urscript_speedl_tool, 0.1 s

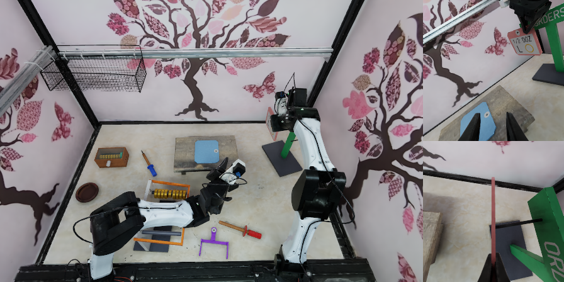R 277 649 641, -6 77 64, 99 -5 16, 4. L 67 670 456, 33 2 94, 82 49 -30, 29. Camera 889, 0 77 64, 100 0 0

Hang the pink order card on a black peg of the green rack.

speedl(in_tool([-0.003, 0.017, -0.001, -0.01, 0.00, -0.02]), a=5) # right
rq_move(255) # right
speedl(in_tool([0.011, -0.003, -0.006, 0.00, 0.00, 0.00]), a=5) # left
rq_move(174) # left
